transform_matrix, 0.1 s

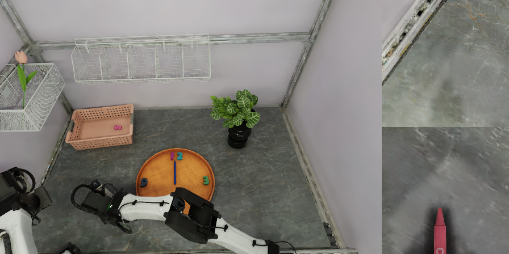R 219 250 15, 46 36 -81, 65 -76 3, 43. L 187 447 151, 46 31 -83, 56 -83 0, 44. Camera -121 -68 876, 64 0 -76, -2 -100 -2
right matrix: 0.602 0.652 0.461 0.219 0.541 -0.758 0.365 0.250 0.587 0.030 -0.809 0.015; gripper: 0.043
left matrix: 0.690 0.560 0.459 0.187 0.467 -0.829 0.308 0.447 0.553 0.002 -0.833 0.151; gripper: 0.044

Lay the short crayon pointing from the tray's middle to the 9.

right matrix: 0.600 0.668 0.441 0.217 0.549 -0.744 0.380 0.252 0.582 0.014 -0.813 0.012
left matrix: 0.691 0.560 0.458 0.187 0.468 -0.829 0.307 0.447 0.551 0.002 -0.834 0.151; gripper: 0.043
